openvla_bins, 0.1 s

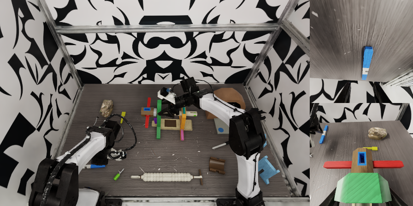R 28 26 893, -86 28 42, 5 -78 63, 64. L -270 265 832, -42 57 71, 8 80 -59, 34. Camera 882, 0 -63 -78

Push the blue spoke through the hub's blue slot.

128 128 128 128 128 128 141 128 129 128 128 128 128 98
